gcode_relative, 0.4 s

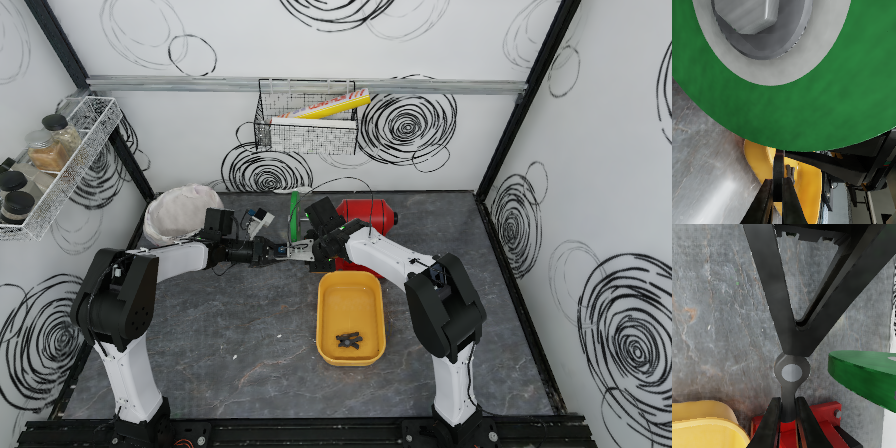R 392 5 129, 36 43 -83, 90 7 43, 12. L 391 62 138, 10 -94 -32, -40 -34 85, 8. Camera -133 -55 883, 64 -1 -76, -1 -100 1

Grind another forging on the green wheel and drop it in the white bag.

T1 G91 G1 X0.3 Y-0.1 Z-0.3 A-0.1 B0.0 C0.3 S0.0
T2 G91 G1 X0.4 Y0.0 Z0.2 A-0.1 B-0.1 C-0.1 S0.0
